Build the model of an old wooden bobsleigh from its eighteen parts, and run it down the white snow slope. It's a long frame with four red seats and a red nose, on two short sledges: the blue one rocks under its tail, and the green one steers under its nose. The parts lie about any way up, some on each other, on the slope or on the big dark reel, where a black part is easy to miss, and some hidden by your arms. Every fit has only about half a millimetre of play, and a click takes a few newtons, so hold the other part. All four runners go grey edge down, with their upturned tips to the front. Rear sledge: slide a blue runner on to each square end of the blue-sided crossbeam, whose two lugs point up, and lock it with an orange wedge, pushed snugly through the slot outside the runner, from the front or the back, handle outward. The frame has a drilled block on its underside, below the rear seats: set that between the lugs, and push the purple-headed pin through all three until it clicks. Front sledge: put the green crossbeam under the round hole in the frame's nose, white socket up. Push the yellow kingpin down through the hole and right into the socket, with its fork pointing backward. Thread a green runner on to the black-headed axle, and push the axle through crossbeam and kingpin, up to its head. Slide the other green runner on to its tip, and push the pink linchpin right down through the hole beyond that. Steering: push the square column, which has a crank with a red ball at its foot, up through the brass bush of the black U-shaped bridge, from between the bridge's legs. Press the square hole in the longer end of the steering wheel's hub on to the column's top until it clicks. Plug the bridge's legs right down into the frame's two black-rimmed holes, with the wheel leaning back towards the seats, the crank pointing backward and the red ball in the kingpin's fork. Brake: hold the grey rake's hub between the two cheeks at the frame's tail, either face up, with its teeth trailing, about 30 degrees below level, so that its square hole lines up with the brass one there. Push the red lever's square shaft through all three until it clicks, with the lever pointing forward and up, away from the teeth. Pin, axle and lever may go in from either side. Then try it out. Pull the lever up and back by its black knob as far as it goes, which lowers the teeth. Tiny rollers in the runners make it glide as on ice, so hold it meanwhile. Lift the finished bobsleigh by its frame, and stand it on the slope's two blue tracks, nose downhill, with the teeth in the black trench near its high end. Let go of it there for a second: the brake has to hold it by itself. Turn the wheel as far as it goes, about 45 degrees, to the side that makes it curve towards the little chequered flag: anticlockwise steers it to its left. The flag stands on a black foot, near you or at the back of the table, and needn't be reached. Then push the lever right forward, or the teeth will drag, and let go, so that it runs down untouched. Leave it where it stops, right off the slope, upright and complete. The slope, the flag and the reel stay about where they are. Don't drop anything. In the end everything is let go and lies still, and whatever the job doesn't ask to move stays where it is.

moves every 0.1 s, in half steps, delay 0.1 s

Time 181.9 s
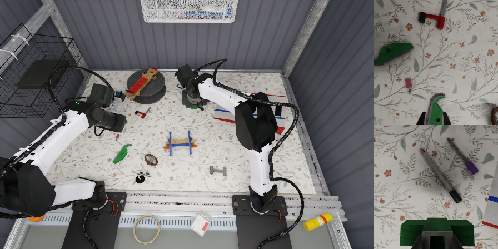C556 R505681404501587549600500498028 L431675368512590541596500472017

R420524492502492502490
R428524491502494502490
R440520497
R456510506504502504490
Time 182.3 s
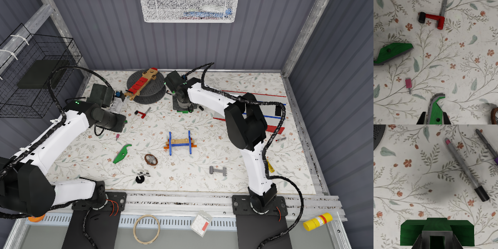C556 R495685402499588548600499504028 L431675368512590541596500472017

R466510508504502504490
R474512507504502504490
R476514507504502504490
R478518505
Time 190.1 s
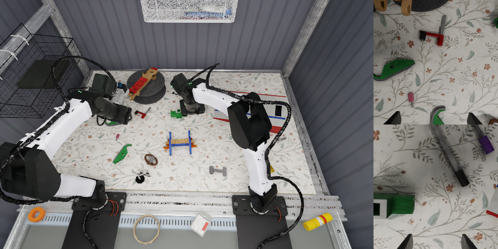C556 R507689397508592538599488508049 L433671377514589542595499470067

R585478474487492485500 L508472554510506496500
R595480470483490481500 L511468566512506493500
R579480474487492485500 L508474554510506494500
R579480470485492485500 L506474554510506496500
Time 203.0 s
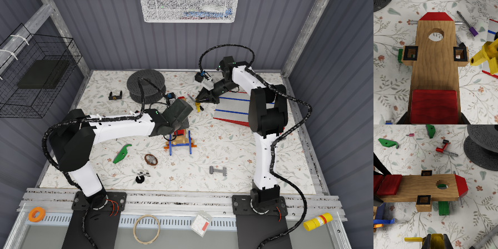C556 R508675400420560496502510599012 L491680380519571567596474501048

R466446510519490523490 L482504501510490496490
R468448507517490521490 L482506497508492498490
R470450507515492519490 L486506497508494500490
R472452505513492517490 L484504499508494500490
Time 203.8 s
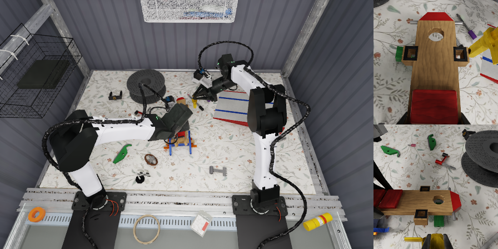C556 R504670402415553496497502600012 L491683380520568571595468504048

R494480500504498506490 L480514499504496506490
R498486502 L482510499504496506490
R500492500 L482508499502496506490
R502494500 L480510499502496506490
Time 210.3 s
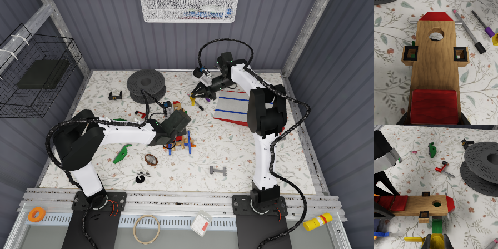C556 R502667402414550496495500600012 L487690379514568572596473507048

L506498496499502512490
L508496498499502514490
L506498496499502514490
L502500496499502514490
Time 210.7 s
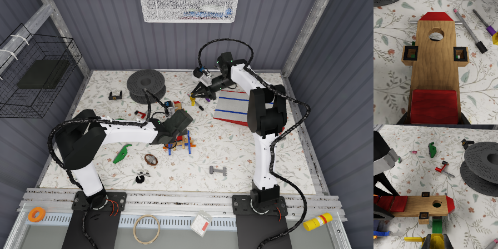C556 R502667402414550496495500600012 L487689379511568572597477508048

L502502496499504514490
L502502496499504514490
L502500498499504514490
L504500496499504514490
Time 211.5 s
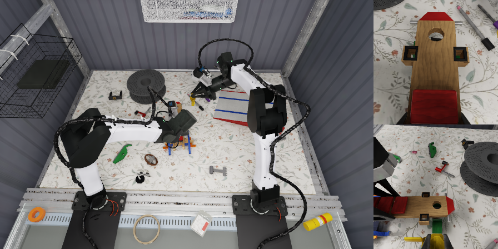C556 R502667402414550496495500600012 L487690379505570571599485508048

L502502496499502516490
L502502494499504516490
L500504494499504514490
L500506492499504516490
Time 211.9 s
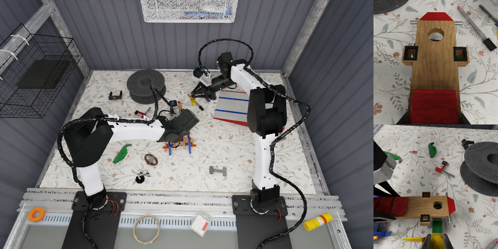C556 R502667402414550496495500600012 L488690380501570572599490508048

L500508494497504518490
L500510492497504518490
L498512492495504516490
L498514490495504514490
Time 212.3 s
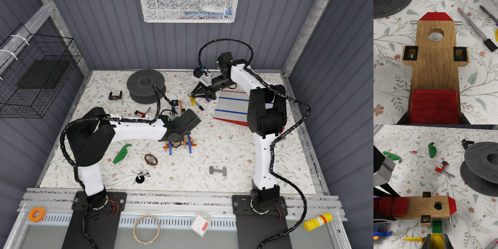C556 R502667402414550496495500600012 L488689380499569572599493508048

L498516490495504512490
L497516488494504510490
L497516488494504510490
L497516488494504510490
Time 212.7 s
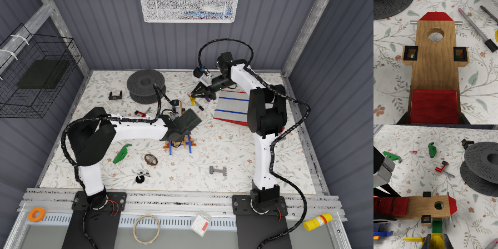C556 R502667402414550496495500600012 L488689380498569572599494508048

L497516488494504510490
L497516488494504508490
L498516490494504508490
L496516490494504506490
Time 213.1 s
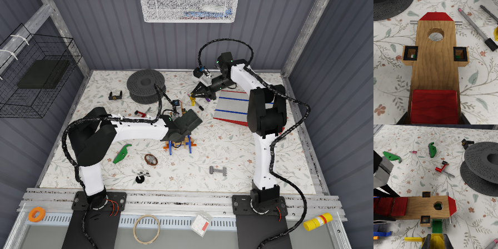C556 R502667402414550496495500600013 L488689380497569573600496508048

L496516492494502506490
L496516492496502504490
L496516492496502504490
L494516492
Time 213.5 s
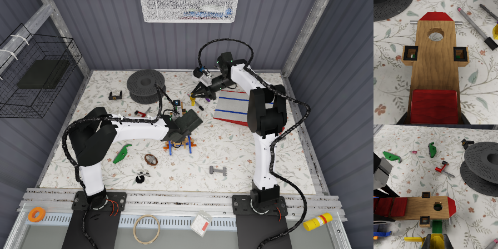C556 R502667402414550496495500600013 L488689380497569572600497507048

L494516494
L494516494
L494516494
L494516494
L494516494
L494516494
L494514494
L494514494
L494516494
L494516494
L496512494
L496508496
L498504498498500502490
L500500498
L500498500500500500490
hold
L498498502500498498490
L494498504500498494490
L494498504500498492490
L494498502500498490490
L494498502499498488490
L496500500499498486490
L496500500497498484490
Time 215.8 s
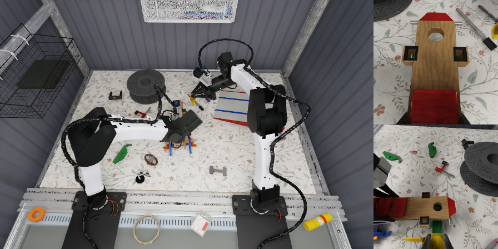C556 R502667402414550496495500600013 L488689380498568573600496507048

L496500500497498484490
L496500500495496484490
L496498500495496484490
L496498500497496482490
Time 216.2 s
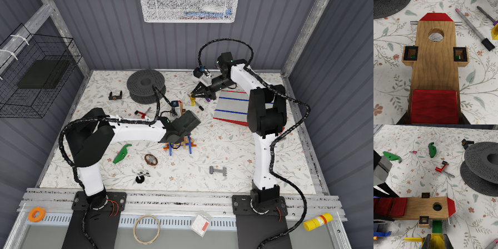C556 R502667402414550496495500600013 L488689380500568573599492507048

L496498498497496482490
L496498500497496482490
L496496500497496482490
L494496502497496486490
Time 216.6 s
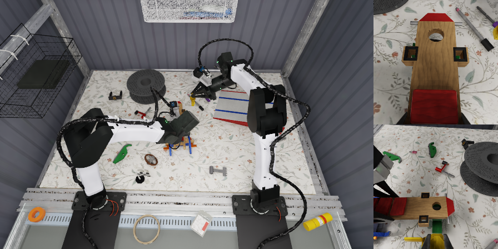C556 R502667402414550496495500600013 L488690379503568573599488508048

L494496502497498488490
L492494502498498490490
L492494502498498490490
L490494500498498492490
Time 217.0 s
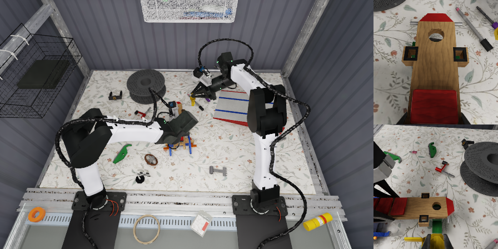C556 R502667402414550496495500600013 L488690379505568573599485508048

L490494500498498494490
L490492500498498494490
L488492503498496494490
L488492503498496494490
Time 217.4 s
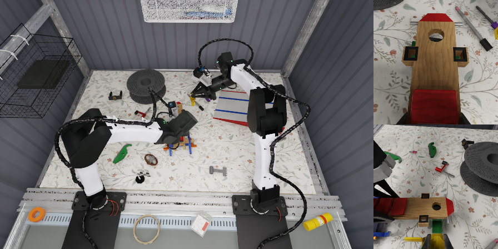C556 R502667402414550496495500600013 L488690379506569572598484508048

L488492503
L490490502
L492490504
L494488506
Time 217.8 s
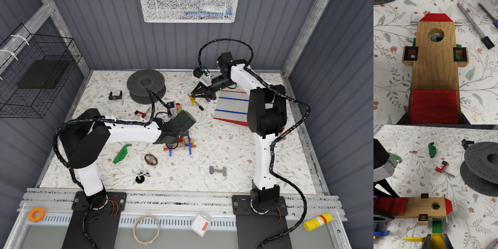C556 R502667402414550496495500600013 L487691379507570571598482509048

L496488506
L498488504
L502488504
L504488504
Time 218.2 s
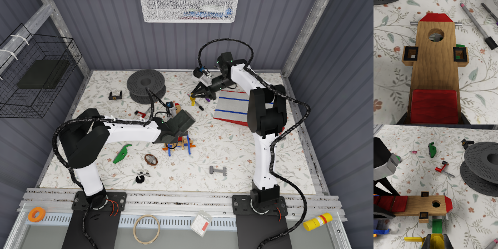C556 R502667402414550496495500600013 L486691379506571570598483509048

L504488506
L504488506506500498490
L506488506506500498490
L506488506506500498490
L506488506506500498490
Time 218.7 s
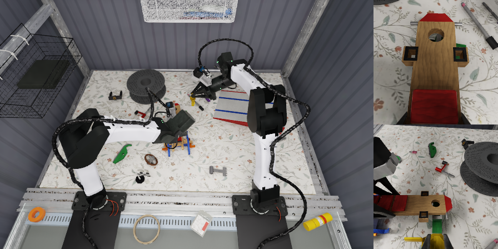C556 R502667402414550496495500600013 L486691379505571570598484510048

L506488506506500496490
L508490504
L508490504504500496490
L510490504
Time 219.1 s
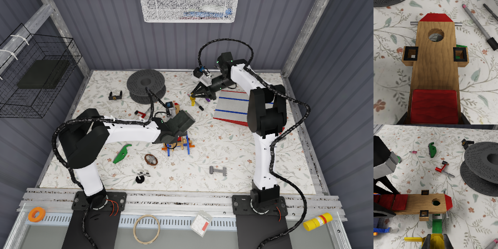C556 R502667402414550496495500600013 L485691379504570571598484510048

L508490504
L508492504
L508492504
L506494504
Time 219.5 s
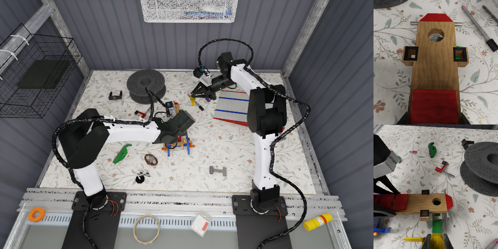C556 R502667402414550496495500600013 L485691379504570572598484510048

L504494502
L504496502
L504496502
L504498502
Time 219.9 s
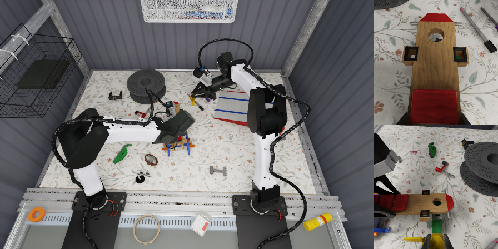C556 R502667402414550496495500600013 L486690379505569572598483510048

hold
L506498500500502502490
L506500498498502504490
L506500498498502508490
L502506496499502512490
L498512494497502516490
L494520492495502518490
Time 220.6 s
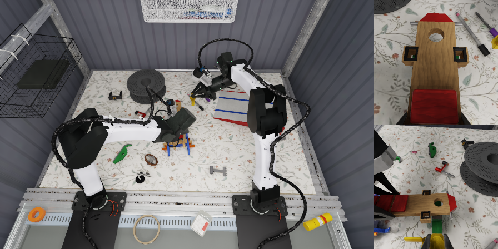C556 R502667402414550496495500600013 L487688380506568573598482509048

L494524492493500520490
L494530492493500524490
L492534492493500526490
L490536490493500528490
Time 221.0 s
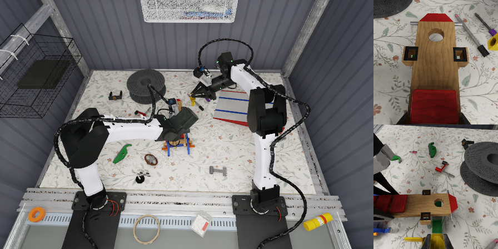C556 R502667402414550496495500600013 L488687380503568573599486509048

L488534491493500524490
L488530493493500520490
L488528493495500516490
L488526493495500514490
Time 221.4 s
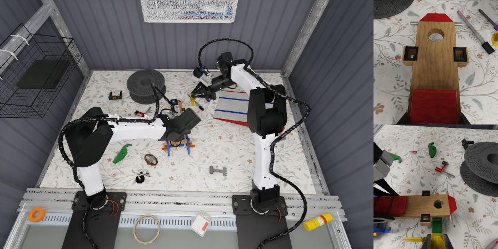C556 R502667402414550496495500600013 L488688380499569573599491510048

L490526492495502514490
L492524492495502512490
L496516494496502508490
L496510496
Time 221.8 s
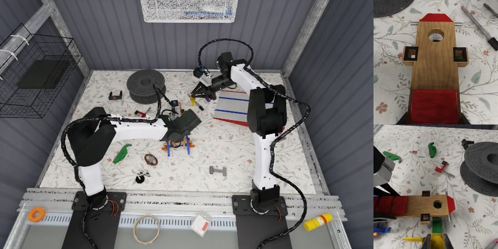C556 R502667402414550496495500600013 L487690380497570572599495509048

L496510496
L496512496
L496510496
L496510496
L496510496
L496510496
L496510496
L496510496
L496510496
L496510496
L496510496
L496510496
L496510496
L496508496
L498506498
L500502498
L502498500
L502494502500500500490
L504492502
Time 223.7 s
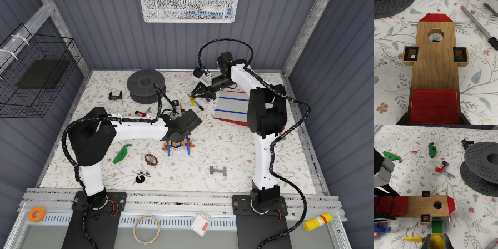C556 R502667402414550496495500600013 L487690380496570572600496509048

L506488504
L506488504
L506488504
L502488504502498494490
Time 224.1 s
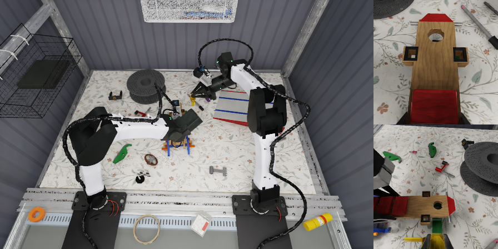C556 R502667402414550496495500600013 L487690380495570571600498509048

L498488504504496490490
L498488504503496488490
L498488502503496486490
L498490498503498484490
L498490496503498482490
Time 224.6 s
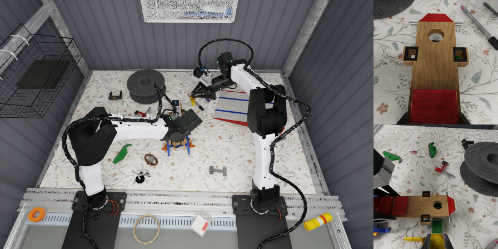C556 R502667402414550496495500600013 L487690380496570572600497509048

L498490496503498482490
L498492494501498482490
L498490494501498484490
L496492494499498484490
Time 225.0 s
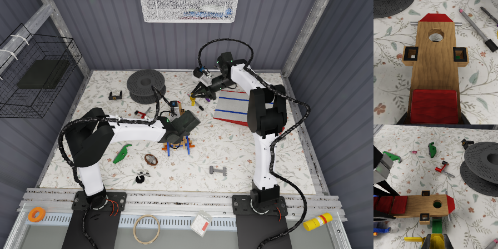C556 R502667402414550496495500600013 L487690380499568573599492509048

L496490496499498486490
L498492496497498488490
L498490498498498490490
L496490498498498490490
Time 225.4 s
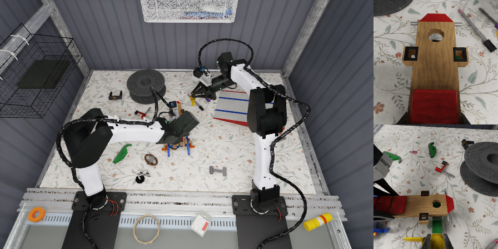C556 R502667402414550496495500600013 L487690379501568574599489509048

L498490498498498490490
L498490498500498492490
L498488502502498494490
L496488504
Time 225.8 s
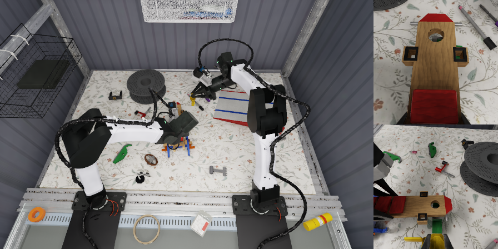C556 R502667402414550496495500600013 L487690378503569572599487509048

L498486506
L500486506
L502486506
L504486506
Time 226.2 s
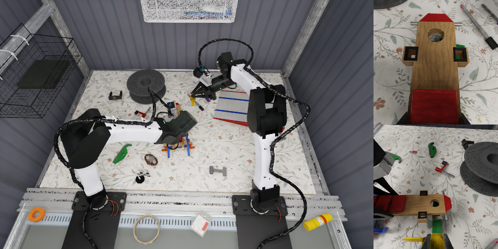C556 R502667402414550496495500600013 L486690378503570572599486510048

L504486506
L504486506
L504486506
L504486506
L504486506
L504488506
L504490506
